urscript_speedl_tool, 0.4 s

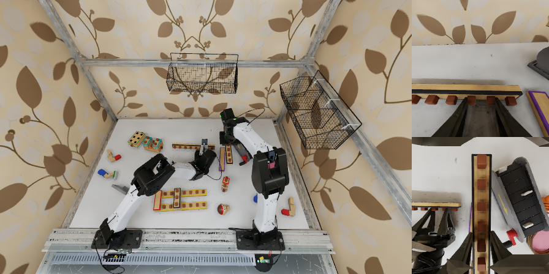R 118 732 551, 1 94 35, 100 -1 0, 31. L -13 833 576, 1 37 93, 100 3 -2, 45. Camera 867, 0 78 63, 100 0 0

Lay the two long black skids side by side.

speedl(in_tool([-0.001, 0.000, 0.002, 0.00, -0.01, 0.00]), a=5) # right
rq_move(239) # right
speedl(in_tool([0.089, -0.032, 0.019, 0.03, -0.19, 0.42]), a=5) # left
rq_move(201) # left
